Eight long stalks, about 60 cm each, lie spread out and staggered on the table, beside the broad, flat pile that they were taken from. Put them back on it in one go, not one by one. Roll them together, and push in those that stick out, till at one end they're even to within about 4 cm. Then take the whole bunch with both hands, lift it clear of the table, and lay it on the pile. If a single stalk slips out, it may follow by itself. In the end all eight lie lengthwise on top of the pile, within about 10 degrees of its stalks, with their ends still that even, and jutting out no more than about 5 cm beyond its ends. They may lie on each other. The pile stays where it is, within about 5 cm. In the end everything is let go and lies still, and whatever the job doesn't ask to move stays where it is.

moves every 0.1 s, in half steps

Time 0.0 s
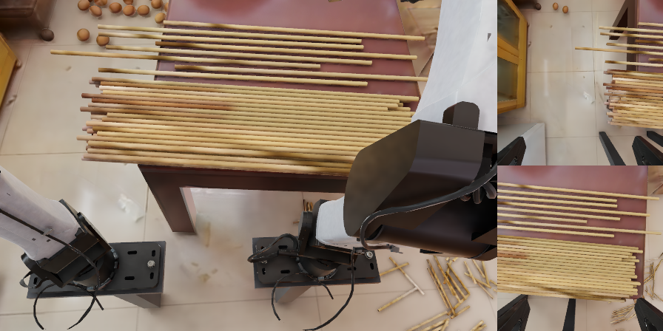C562 R542572359494586551600502509095 L401568349493585553600502509095

R504504525504510505460 L501504523504484497460
R507508550510520508460 L501508547509470496460
R507522566508528514460 L520520564509464489460
R507534570505534516460 L531520568511462485460
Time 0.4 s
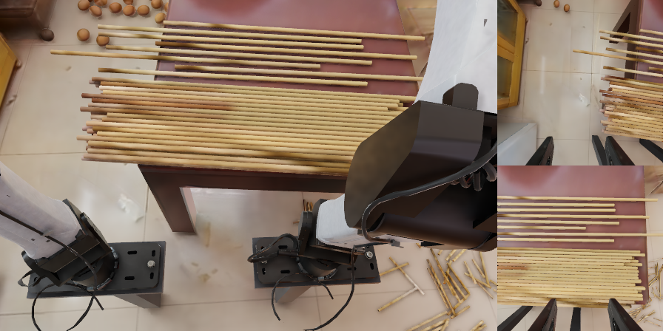C562 R543574365495585553600506501037 L404573356492585552598498518037

R503538568501534519460 L536516563511462485460
R501536567501536519480 L538516563511460484479
R502536565503536520500 L538516563511460484500
R503536561502536517500 L535514561511462484500
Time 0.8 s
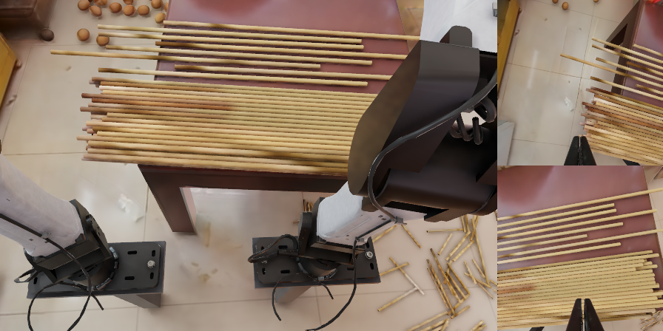C562 R544580374496585553598515484004 L412579366493586551594489531003

R503536561501536519500 L534516562511462484500
R501538564501536519500 L534520567510460483500
R501538560501536519500 L534528567508462482500
R501538560501536519500 L534534570506462481500
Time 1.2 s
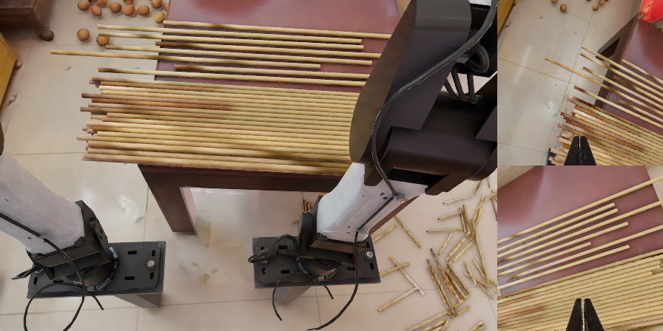C562 R545587383497585552592523468004 L420582375493585552588481544003

R501540560501536519500 L534538570504462480500
R501538560500536516500 L532534566506462481500
R501540560499536518500 L534536567506462481500
R500538562499538518500 L534538567504462480500
